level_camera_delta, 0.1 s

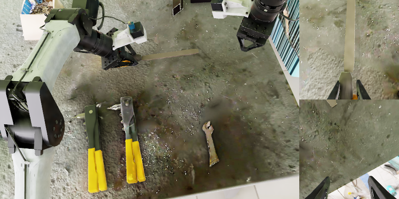R 168 597 472, -15 99 7, 44 0 90, 63. L -140 664 486, 59 80 11, 11 6 -99, 27. Camera 718, -12 88 46, 99 14 0

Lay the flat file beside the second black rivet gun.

R500500500500500500501 L500495499501500501473
